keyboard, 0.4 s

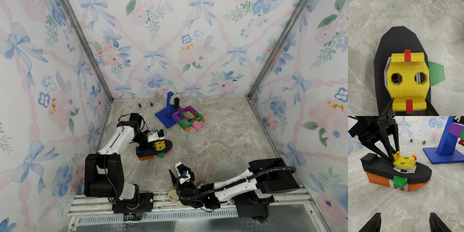R 14 732 242, -50 26 83, 85 0 52, 55. L -109 744 377, 48 87 10, 20 -1 -98, 32. Camera 859, 1 78 62, 100 -1 0

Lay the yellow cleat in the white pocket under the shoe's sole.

L> a2 f10 w4 q2 j1 x32
